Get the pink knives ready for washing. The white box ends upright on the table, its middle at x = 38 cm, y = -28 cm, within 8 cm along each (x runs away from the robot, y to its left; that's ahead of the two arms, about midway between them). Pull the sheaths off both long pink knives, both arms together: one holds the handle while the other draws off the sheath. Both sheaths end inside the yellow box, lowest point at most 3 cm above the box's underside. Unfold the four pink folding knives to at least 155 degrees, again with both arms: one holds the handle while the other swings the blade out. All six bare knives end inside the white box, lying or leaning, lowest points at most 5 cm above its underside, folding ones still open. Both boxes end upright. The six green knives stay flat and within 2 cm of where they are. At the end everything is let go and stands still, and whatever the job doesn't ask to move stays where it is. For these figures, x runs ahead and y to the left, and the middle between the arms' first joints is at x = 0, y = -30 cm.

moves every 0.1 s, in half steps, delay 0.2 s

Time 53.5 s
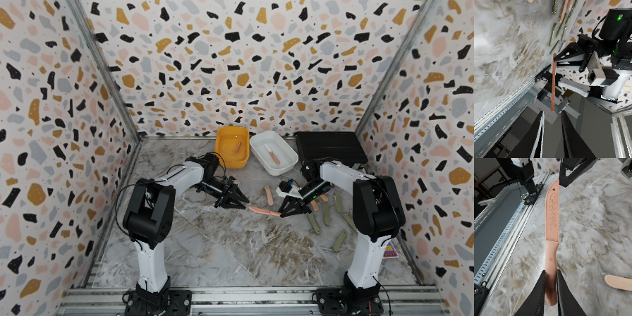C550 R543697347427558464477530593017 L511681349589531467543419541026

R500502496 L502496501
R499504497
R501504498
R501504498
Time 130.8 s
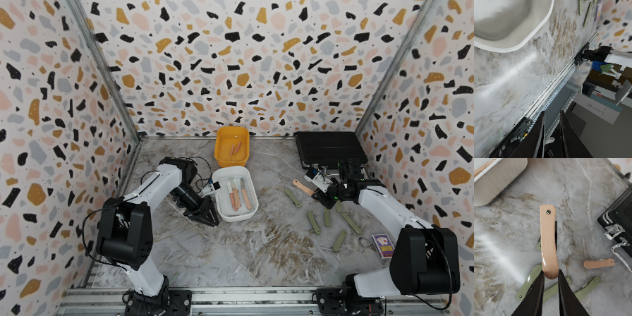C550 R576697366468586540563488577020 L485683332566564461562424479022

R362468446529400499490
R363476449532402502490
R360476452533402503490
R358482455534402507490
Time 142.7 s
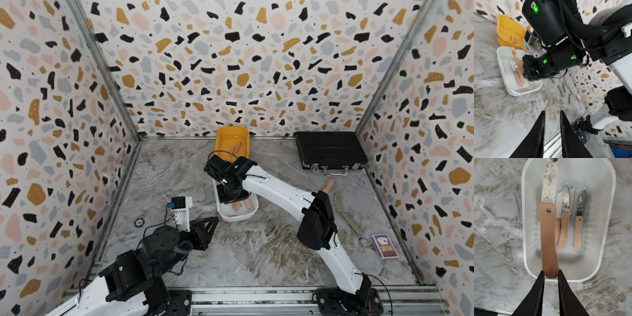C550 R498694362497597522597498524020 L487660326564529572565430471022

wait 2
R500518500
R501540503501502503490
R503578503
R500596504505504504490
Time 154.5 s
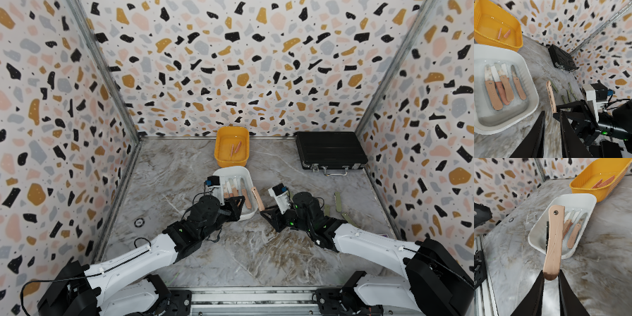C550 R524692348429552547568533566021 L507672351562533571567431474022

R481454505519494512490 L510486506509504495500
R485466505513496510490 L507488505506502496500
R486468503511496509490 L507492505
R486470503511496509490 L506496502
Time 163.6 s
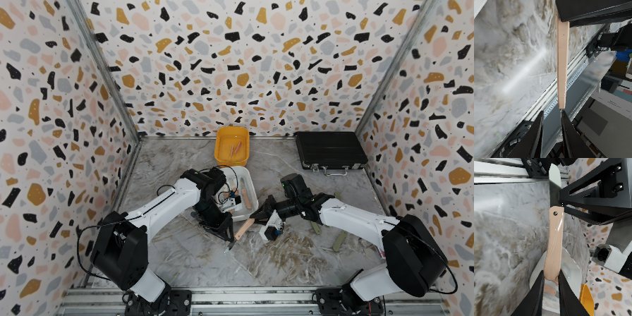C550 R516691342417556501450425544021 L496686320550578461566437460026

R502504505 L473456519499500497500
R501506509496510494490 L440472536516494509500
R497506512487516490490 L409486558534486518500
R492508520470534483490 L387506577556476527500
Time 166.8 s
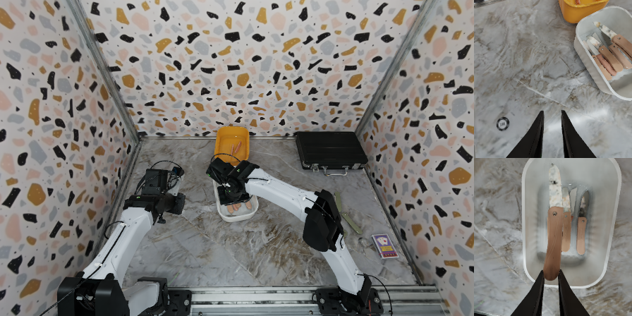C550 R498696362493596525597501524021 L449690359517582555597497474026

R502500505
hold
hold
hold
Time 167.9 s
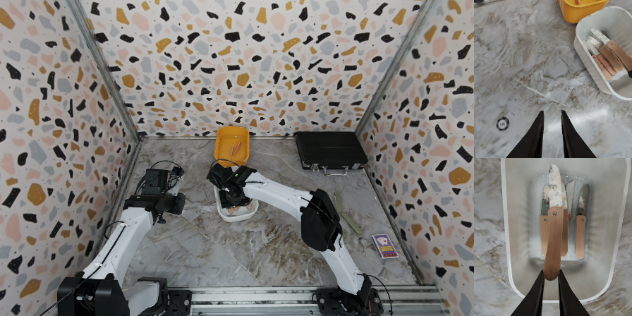C550 R500706362498597525597496522021 L449690359517582555597497474026

R476508512506496517490
R484498507504496512490
R491498501501496509514
R496496498500496506512
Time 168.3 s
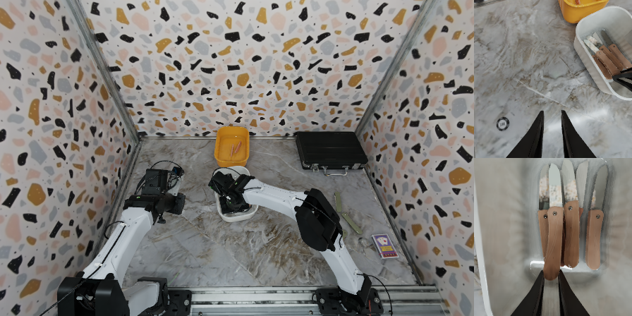C550 R498714362494596526597500523021 L449690359517582555597497474026

R499496497500496506510
R500496496
R501492498
R497482503
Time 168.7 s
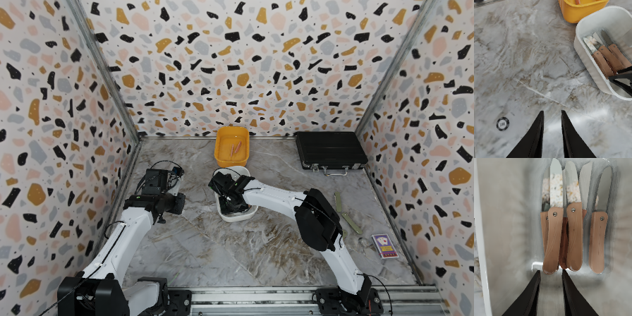C550 R498715362493596526597501524032 L449690359517582555597497474026

R496480505
R499482502
R500490500
hold
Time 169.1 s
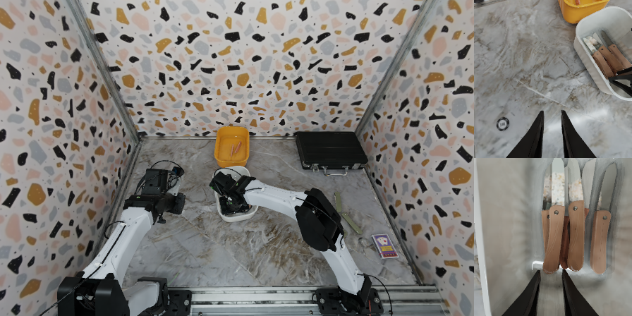C550 R497714362491596526597503525032 L449690359517582555597497474026

R503506499
R503506499
R503506499
R502504501
R502504501
R500504500
R500504500
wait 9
R503490497
R507474494504502502500
R515434484509502506500
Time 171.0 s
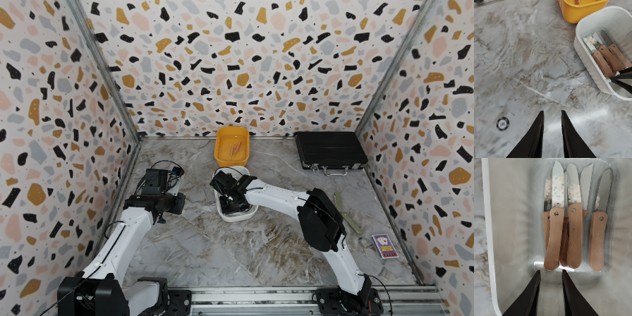C550 R498713362490596526597504525032 L449690359517582555597497474026

R521396476514504508500
R523360464518506503500
R517344457520508498500
R510376459516508493500
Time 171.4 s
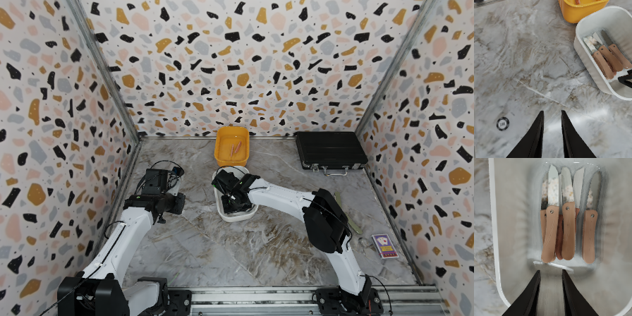C550 R500707361490596528597503524032 L449690359517582555597497474026

R512412466513508490500
R522454479506508490500
R524472488504508491500
R516478493504506495500
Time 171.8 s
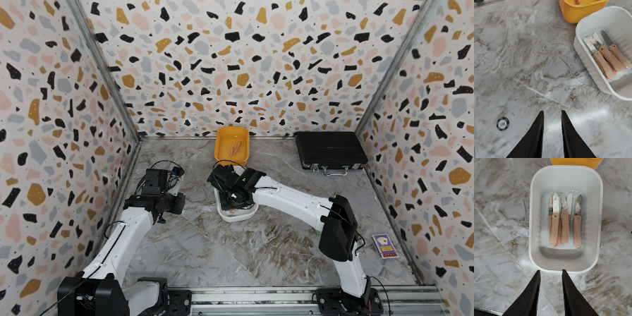C550 R499689356491593535597501523032 L449690359517582555597497474026

R508478497
R503480497
R501482498
R498482499
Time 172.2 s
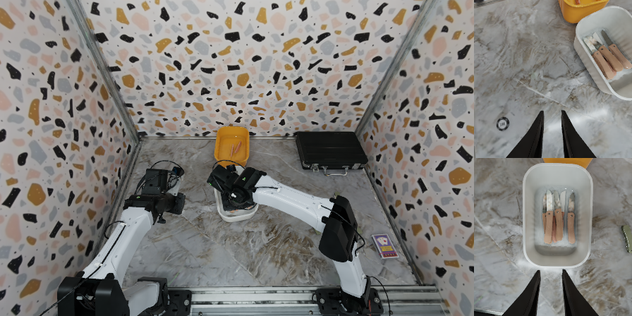C550 R501689355495594535598497521032 L449690359517582555597497474026

R496482498
R498484499
R500488500
R500492500
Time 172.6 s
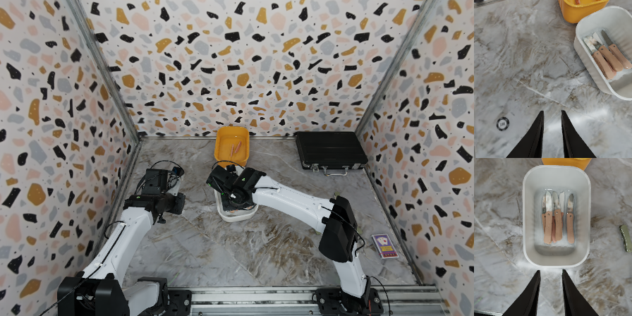C550 R501688355496593536598496520032 L449690359517582555597497474026

R500496500
hold
hold
hold
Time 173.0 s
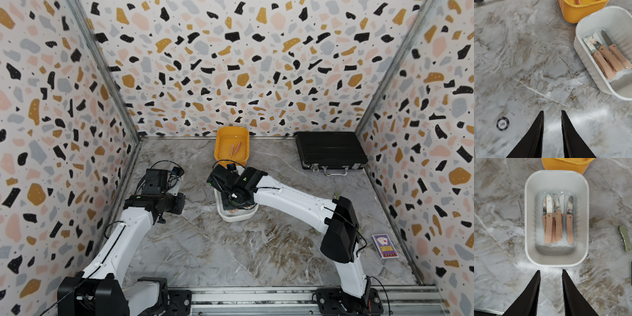C550 R501686355495593537598497520032 L449690359517582555597497474026

hold
hold
hold
hold
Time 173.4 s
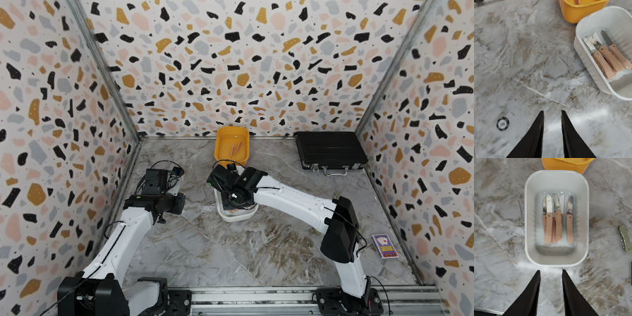C550 R501686355495593537598497520032 L449690359517582555597497474026

hold
hold
hold
hold
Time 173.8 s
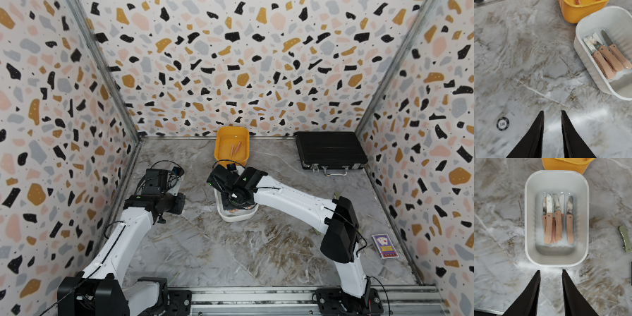C550 R501686355495593537598497520032 L449690359517582555597497474026

hold
hold
hold
hold
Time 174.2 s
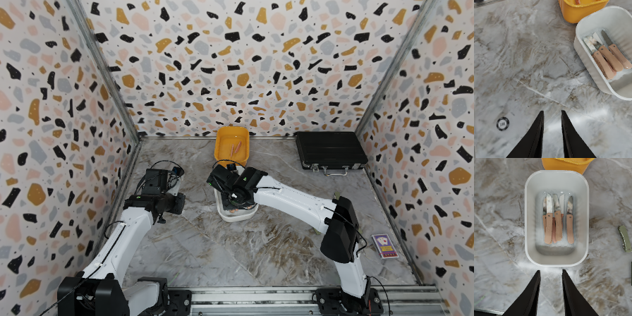C550 R501686355495593537598497520032 L449690359517582555597497474026

done
